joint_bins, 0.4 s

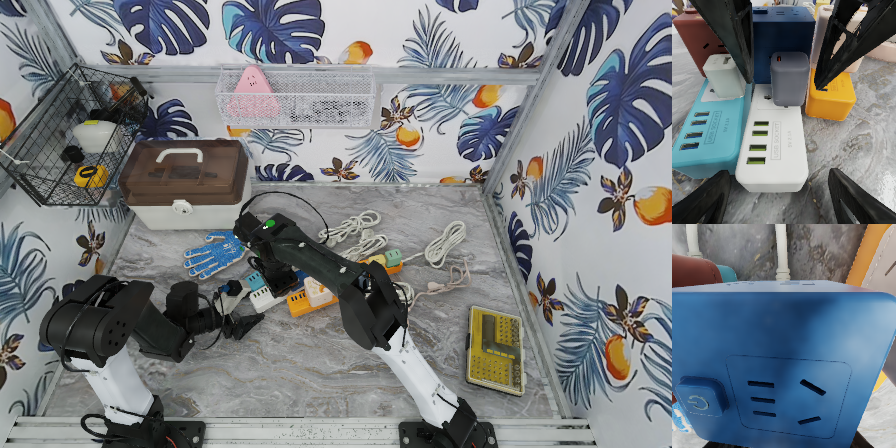R joints 49 141 132 -74 2 106, 333 76 67, 10 7 -99, -83 -55 -12, 56. L joints -9 105 16 55 43 23, 297 141 22, 50 -76 -41, -83 -55 2, 77. Camera -119 -61 878, 63 -1 -78, 0 -100 1

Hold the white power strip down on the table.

128 128 128 128 128 128 154 125 125 126 128 126 126 146
